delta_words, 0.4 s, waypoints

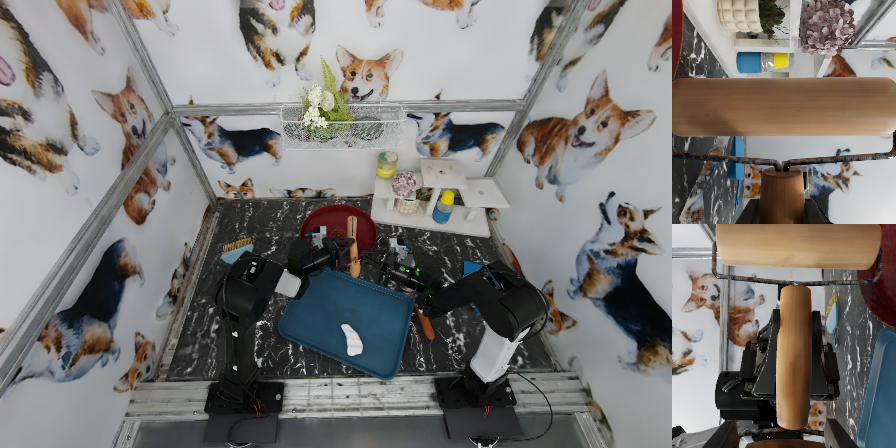R 76 714 462, -88 0 47, -1 100 0, 50. L 37 725 525, 86 3 51, 2 -100 3, 23. Camera 875, -1 77 64, 100 2 0

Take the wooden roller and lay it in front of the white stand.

R left 27 down 7 away 19 tipnear 1 cw 1 close 1 L right 0 close 23
